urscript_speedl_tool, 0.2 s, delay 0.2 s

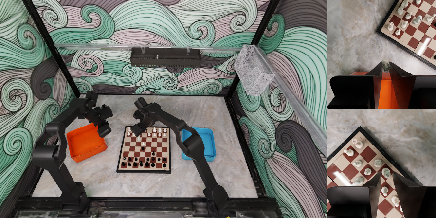R -97 806 547, -24 94 24, 71 0 71, 21. L -300 754 512, 29 94 17, 52 -1 -86, 10. Camera 867, 2 76 65, 100 -2 0

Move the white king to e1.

speedl(in_tool([-0.077, 0.074, -0.240, -0.03, 0.05, 0.05]), a=5) # right
rq_move(188) # right
speedl(in_tool([0.177, 0.075, 0.059, -0.11, 0.01, 0.33]), a=5) # left
rq_move(248) # left
